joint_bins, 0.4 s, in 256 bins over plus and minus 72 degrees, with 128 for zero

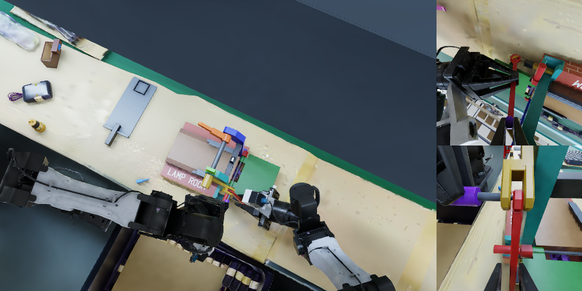R joints 43 102 40 26 -49 -28, 199 -24 80, -13 91 -38, 99 13 -2, 20. L joints -78 92 70 -35 -26 98, 160 10 156, 53 -38 -75, -6 88 -48, 10. Camera 64 -26 1053, 24 12 -96, 45 -89 0

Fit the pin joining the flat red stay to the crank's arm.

126 126 127 125 126 126 57 128 128 128 128 129 128 0
